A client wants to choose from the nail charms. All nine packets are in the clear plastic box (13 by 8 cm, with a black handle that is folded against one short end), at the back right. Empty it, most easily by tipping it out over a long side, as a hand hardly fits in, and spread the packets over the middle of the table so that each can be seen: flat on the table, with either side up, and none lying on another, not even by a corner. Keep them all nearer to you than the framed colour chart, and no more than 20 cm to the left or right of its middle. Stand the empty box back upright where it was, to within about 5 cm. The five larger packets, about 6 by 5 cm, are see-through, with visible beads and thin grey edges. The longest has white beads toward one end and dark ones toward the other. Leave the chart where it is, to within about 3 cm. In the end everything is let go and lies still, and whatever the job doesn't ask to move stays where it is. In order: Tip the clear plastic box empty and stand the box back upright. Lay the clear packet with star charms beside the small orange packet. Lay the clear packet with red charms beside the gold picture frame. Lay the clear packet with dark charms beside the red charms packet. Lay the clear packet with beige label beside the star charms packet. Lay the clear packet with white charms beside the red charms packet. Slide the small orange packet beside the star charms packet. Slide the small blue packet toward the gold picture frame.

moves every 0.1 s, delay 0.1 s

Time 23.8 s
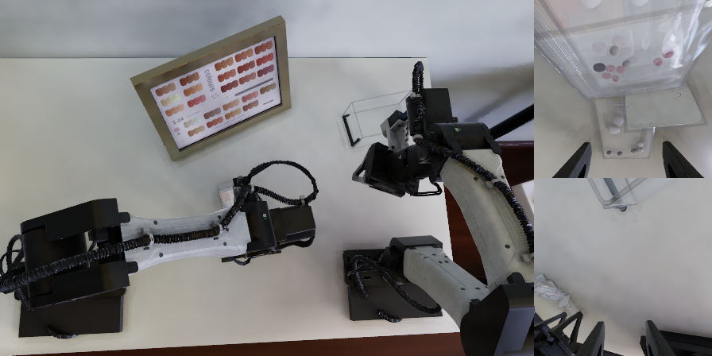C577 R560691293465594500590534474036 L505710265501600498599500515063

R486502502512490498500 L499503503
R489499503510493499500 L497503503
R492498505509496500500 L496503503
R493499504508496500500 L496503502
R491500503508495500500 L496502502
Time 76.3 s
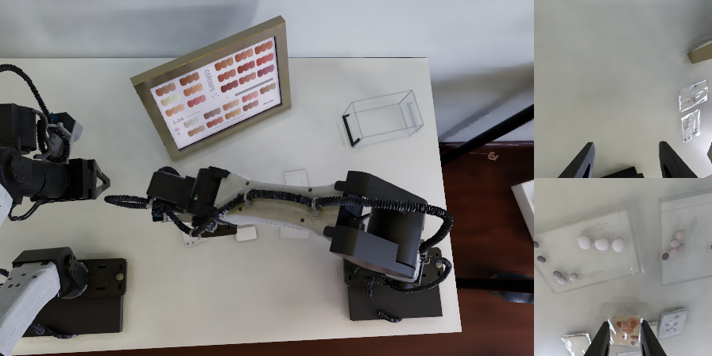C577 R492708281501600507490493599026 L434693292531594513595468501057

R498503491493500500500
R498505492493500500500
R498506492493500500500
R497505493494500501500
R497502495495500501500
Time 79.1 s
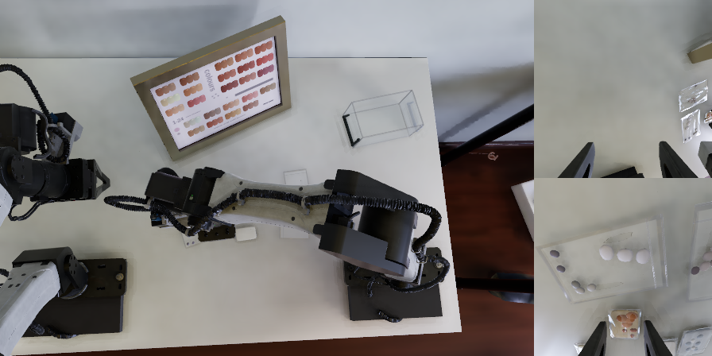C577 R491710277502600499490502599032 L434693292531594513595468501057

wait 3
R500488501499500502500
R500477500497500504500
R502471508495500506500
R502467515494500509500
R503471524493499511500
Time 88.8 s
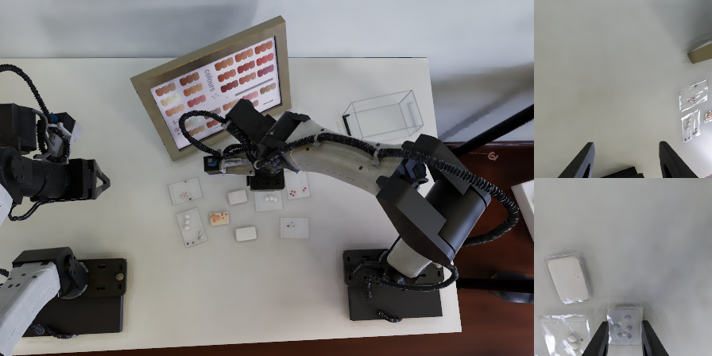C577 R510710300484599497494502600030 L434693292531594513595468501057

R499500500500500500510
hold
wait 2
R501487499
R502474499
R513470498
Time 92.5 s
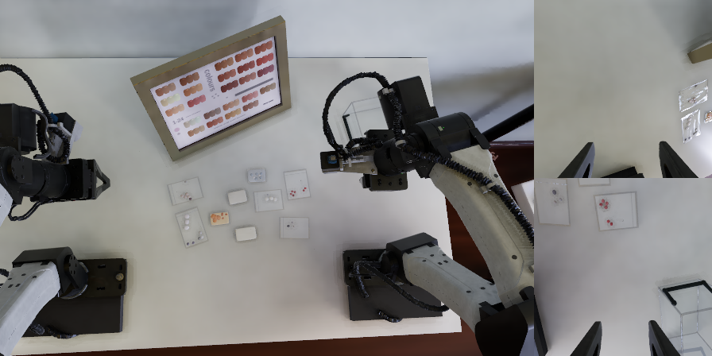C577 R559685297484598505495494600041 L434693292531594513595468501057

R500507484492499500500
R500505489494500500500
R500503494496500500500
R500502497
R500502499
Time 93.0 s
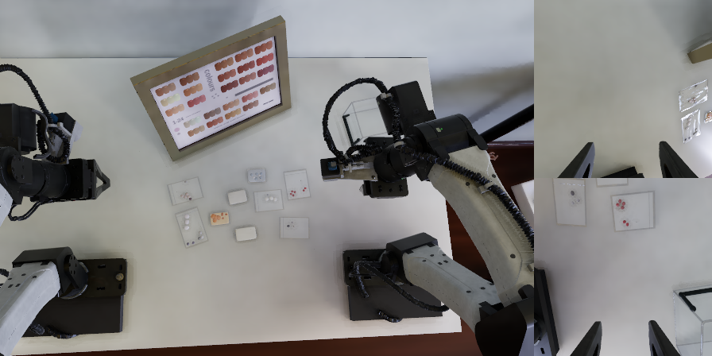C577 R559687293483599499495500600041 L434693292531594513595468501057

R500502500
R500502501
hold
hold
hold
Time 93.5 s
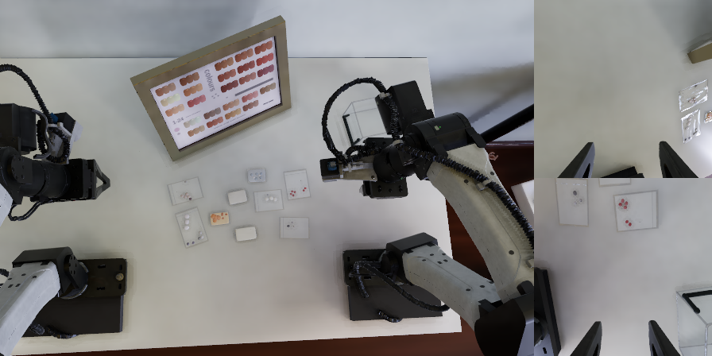C577 R559687292483599497495502600041 L434693292531594513595468501057

hold
hold
hold
hold
hold
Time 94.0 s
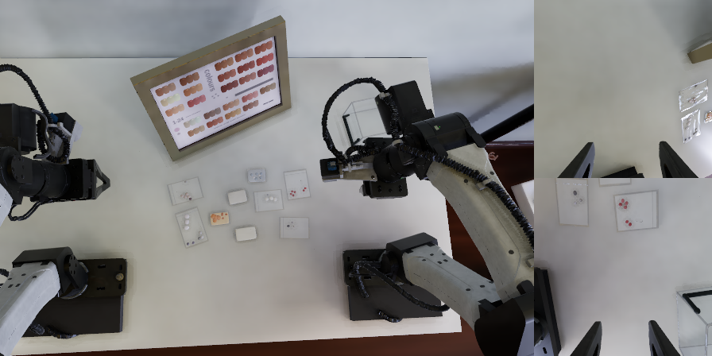C577 R559687292483599497495502600041 L434693292531594513595468501057

hold
hold
hold
hold
hold
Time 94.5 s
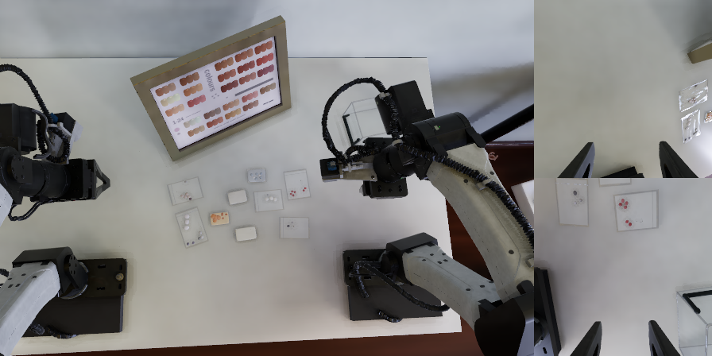C577 R559687292483599497495502600041 L434693292531594513595468501057

hold
hold
hold
hold
hold
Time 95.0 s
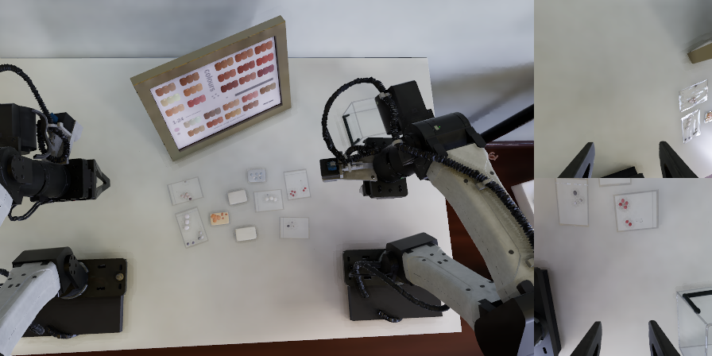C577 R559687292483599497495502600041 L434693292531594513595468501057

done
